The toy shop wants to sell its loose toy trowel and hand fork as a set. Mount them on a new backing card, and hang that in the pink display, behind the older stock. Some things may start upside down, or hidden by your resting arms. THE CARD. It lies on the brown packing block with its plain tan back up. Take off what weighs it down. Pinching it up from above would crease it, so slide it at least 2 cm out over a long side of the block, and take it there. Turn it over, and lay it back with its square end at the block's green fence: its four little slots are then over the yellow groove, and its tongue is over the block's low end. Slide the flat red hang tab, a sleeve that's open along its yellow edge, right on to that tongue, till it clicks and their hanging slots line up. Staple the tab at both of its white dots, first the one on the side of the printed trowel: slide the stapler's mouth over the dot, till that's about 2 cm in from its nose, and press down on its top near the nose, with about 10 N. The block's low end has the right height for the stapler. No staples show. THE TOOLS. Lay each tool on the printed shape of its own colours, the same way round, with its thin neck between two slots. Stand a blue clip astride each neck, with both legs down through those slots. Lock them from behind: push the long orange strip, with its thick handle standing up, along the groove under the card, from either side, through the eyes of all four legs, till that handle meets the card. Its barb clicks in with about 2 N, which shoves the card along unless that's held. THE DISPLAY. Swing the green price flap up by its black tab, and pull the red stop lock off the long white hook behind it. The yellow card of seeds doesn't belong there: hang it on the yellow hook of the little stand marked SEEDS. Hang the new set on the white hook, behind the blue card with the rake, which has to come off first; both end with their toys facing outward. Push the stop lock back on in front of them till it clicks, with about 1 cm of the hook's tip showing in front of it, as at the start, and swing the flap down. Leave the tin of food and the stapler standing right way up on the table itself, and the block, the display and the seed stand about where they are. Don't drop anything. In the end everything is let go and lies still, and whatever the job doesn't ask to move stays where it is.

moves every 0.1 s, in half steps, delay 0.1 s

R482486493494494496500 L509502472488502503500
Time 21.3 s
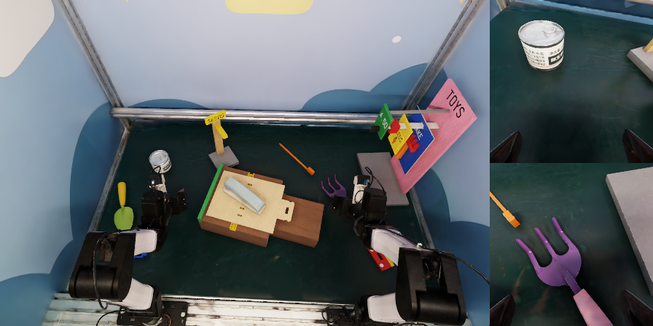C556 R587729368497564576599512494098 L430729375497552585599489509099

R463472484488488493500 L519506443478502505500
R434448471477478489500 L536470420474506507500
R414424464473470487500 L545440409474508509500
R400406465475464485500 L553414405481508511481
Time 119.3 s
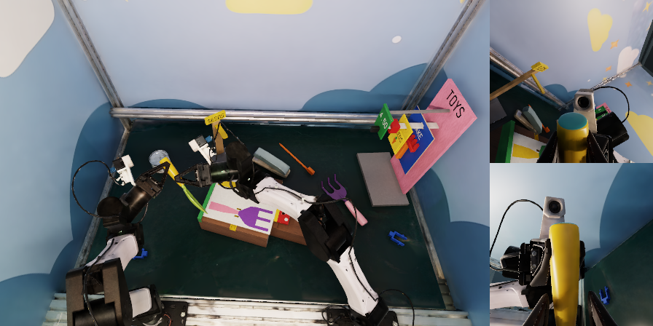C556 R448680360401499484490583555028 L443674369559483579529413460026

R500496500500500500490
R500496500500500500490
R500496500500500500490
hold
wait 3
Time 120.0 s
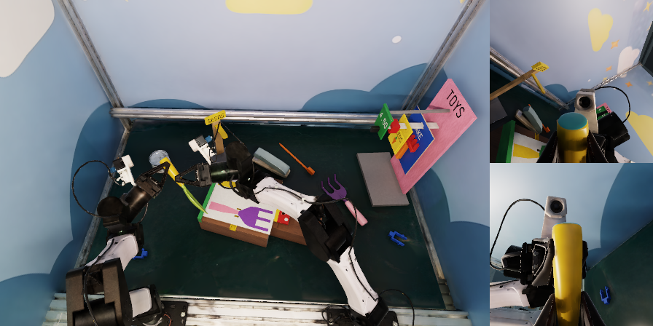C556 R448680360401499483490583555021 L443674369559483579529413460026

hold
L500498498500500500526
L500498498500500500526
L500498500500500500518
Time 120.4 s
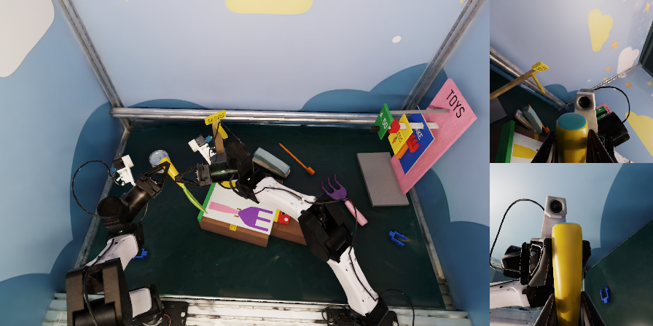C556 R448680360401500483491583555021 L442674369559483579529413460042

R500496500 L500498500
R500496500 L500498500
R500496500 L500500498
R500496500 L489502475502502502500
R500496500 L477504449504506504500
R500496500 L465516442500502502500
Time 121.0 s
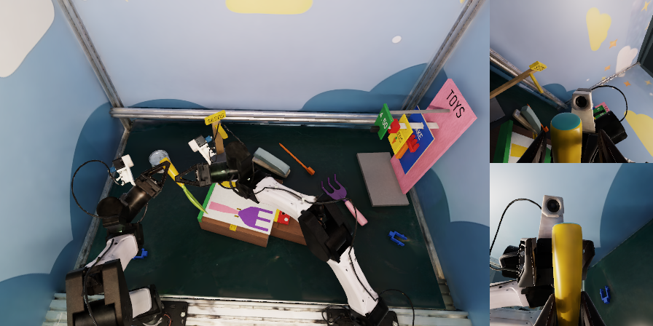C556 R448681360401500483491583555021 L442673367560482578529414458051

R500496500 L459534446494498498500
R518490497510496493490 L478534467492500496500
R536484494519494485490 L491528482492502496500
R556506495526492471490 L499522490492504496500
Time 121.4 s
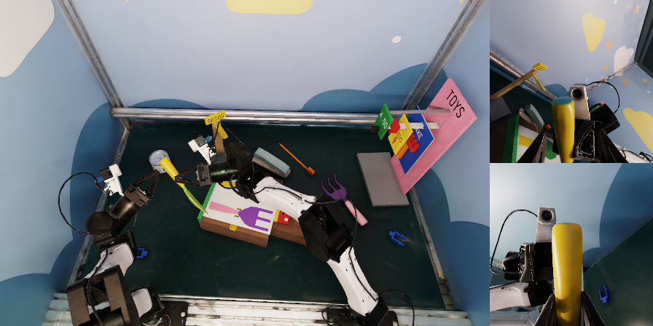C556 R448681360401502483492582556021 L437673361559481578530415457051

R572524496532488460490 L498522494492500496500
R582540500536488452490 L496524496492498496500
R586562497533488446490 L494524498492498496500
R592602495529488436490 L494522498492498496500
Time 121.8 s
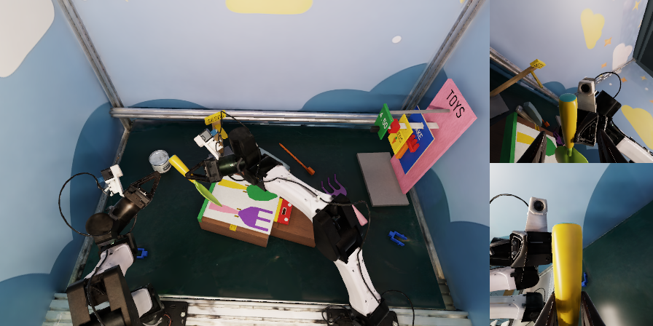C556 R457681363403520484503571570021 L437674360561482577529415457051

R596630497526488429490 L494514500494498496500
R607624518542490422490 L498510502
R618618542556490415490 L498506502
R631600553563494411490 L498506502
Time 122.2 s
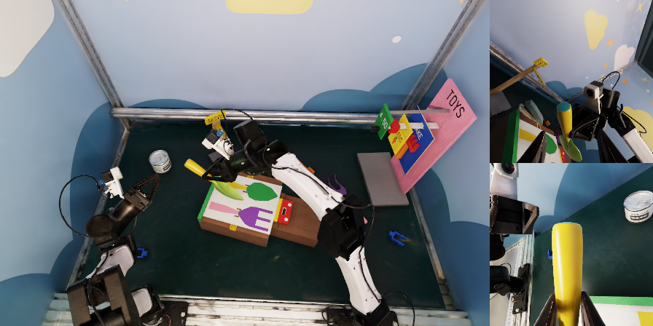C556 R469687367413549492519548586021 L437675359560483578529414459051

R641584555565500408490 L498504502
R626604529546498417490 L498504502
R608612504528496428490 L498504502
R571614488509494449490 L498504502
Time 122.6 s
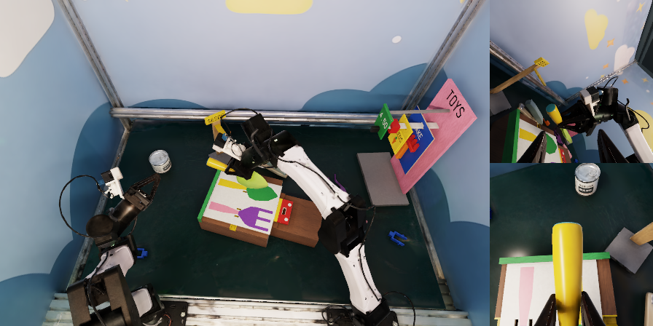C556 R486697377438577514531508595021 L437675359560483578528413459051

R537612486500494468490 L498504502
R516576491497496484490
R508548494498496492490
R504526494
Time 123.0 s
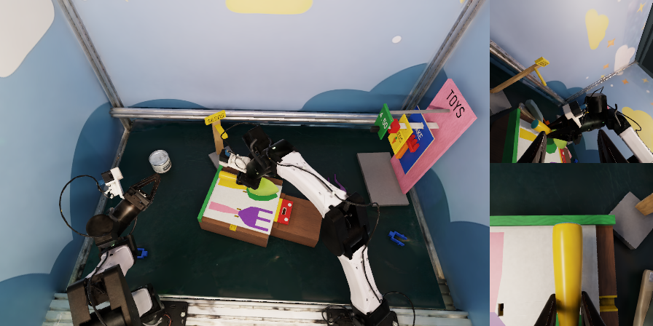C556 R493710376451586516529500596021 L437676359560483578528413460051

R504524492496498496490
R505526486492498494490
R507526484492500494490
R507526486492500494490
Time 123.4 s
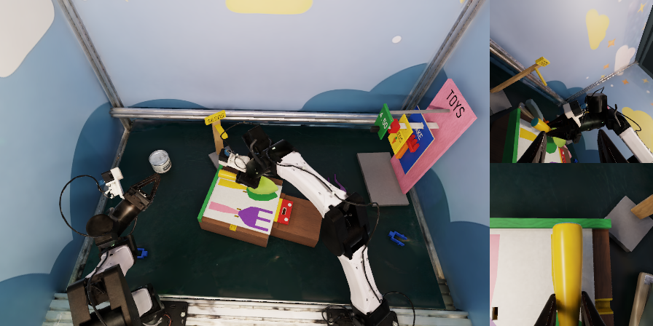C556 R492710377450585517529498596021 L437676360560483578528413460051

R505522486492500496490
R502510492
R502506494
R500506494
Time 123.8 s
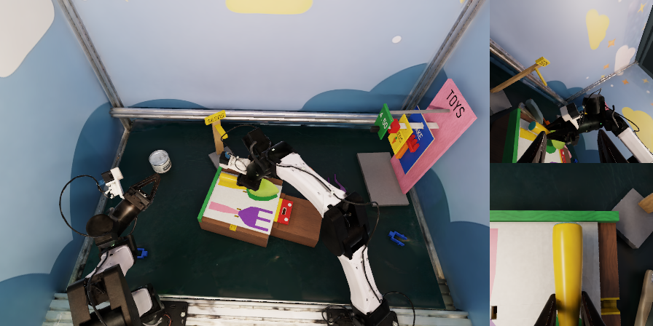C556 R493712376452586515529499596021 L437676360560483578528413460051

R500504494
R500502496
R500502496
hold
hold
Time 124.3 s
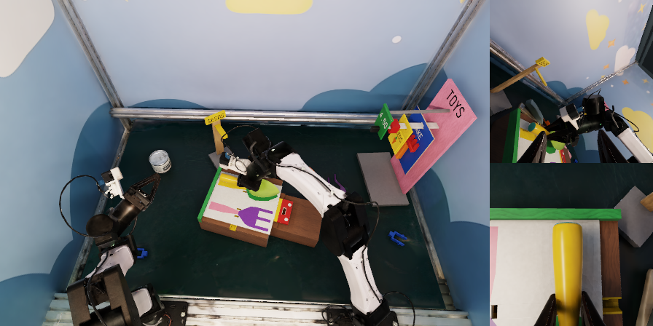C556 R493713376452587515529500596021 L436676360560483579528413460051

hold
R498508496
R498516494498500504490
R498522496
R494512502504500506490
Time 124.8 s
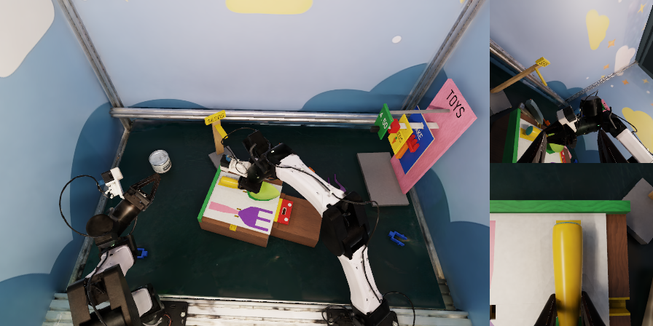C556 R494716374453587512529502596021 L436676360560483579528413460051

R492498506506502506490
R496496506504502504490
R498496504
R498496504
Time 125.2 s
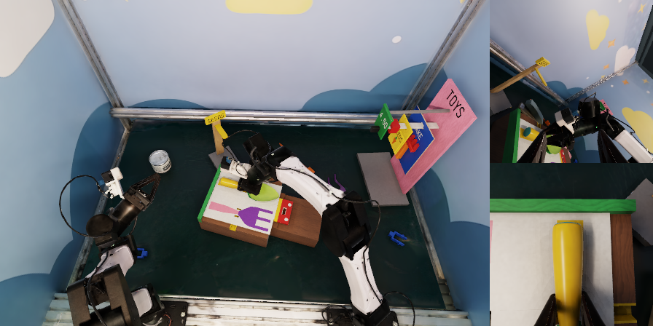C556 R493717374451586513528501596021 L436676360560483579528413460051

R498496504
R498496504
R498496504
R498496504
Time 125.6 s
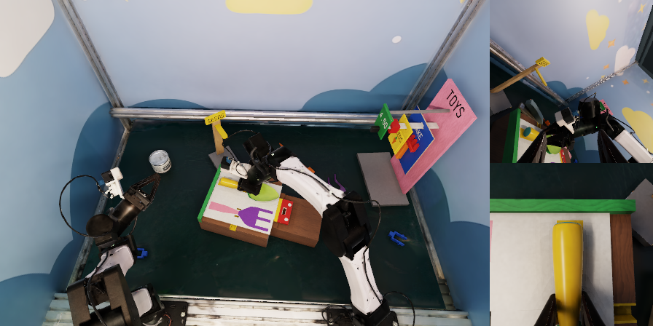C556 R493717374451586513528501596021 L436676360560483579528413460051

R498496504
R498496504
R500496502
R500496502
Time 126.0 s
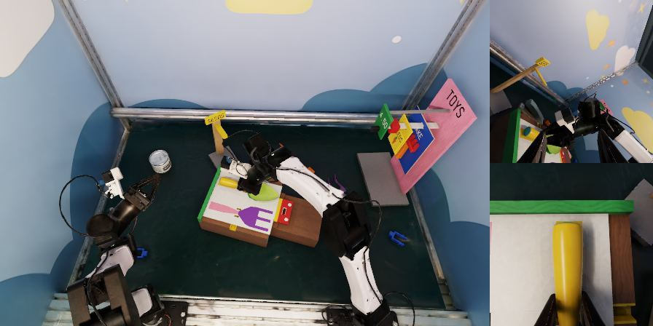C556 R493717375451586514529501596021 L436676360560483579528413460051

hold
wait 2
R500498502502500500526 L526500501502506502500
R500498502502500500526 L554502501502512502500
R500498500502500500517 L598490499508522504500
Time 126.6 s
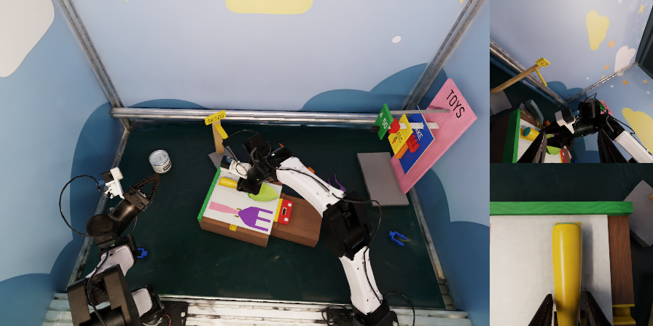C556 R493717375450586514529501596037 L438676360560483578528413460051

L632476495514530507500
R502482500498500496500 L654478492514536507500
R500462502496500494500 L662480492514538507500
R548430493496510492500 L666474491516538505500
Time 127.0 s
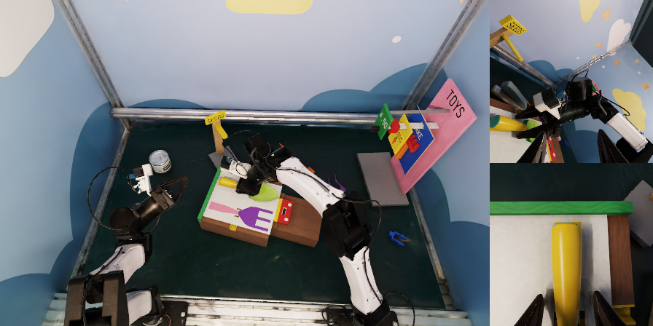C556 R493716375451586515529501596045 L460677358575483563519413454051

R597422481495518490500 L666474491518538505500
R654458462489530487500 L654474492520534503500
R684470466491538488500 L644472490520532501500
R693490470493540488508 L608474488518524501500
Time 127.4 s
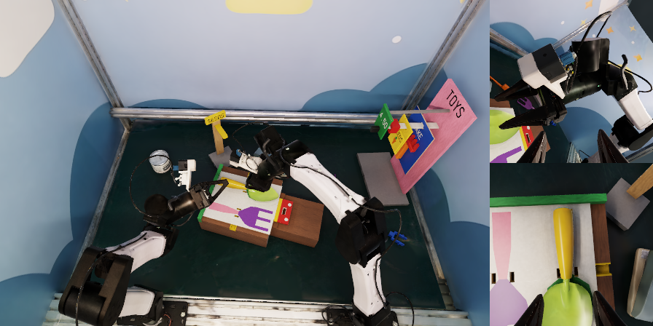C556 R506704372454587519536500593045 L488678355589484542509414450051

R683508472493538488508 L579472482518520499500
R673526471491536488505 L541468484518512497500
R671534469491536488500 L522472493516506497500
R673536469491536490500 L512470495514504497500
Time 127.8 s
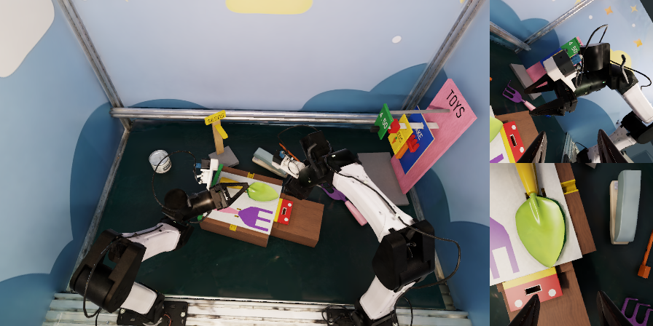C556 R537703365463590525556501583053 L500679353593485533505415448051

R673536469493534490500 L510468493516504495500
R671542469493532490500 L510466493516504495500
R666548465493528488500 L512466493516504495500
R664560463491526488500 L510470493514504497500
